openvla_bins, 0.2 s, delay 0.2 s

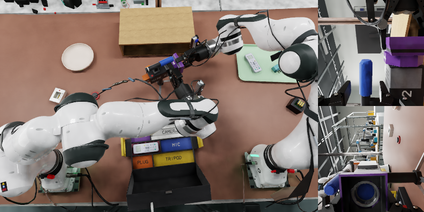R 92 -215 980, -89 44 -14, 1 32 95, 69. L 49 -177 892, -45 -84 29, 0 33 94, 51. Camera 1048, 0 -33 -94

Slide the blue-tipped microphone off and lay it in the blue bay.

128 128 128 128 128 128 79 126 124 129 128 128 128 144
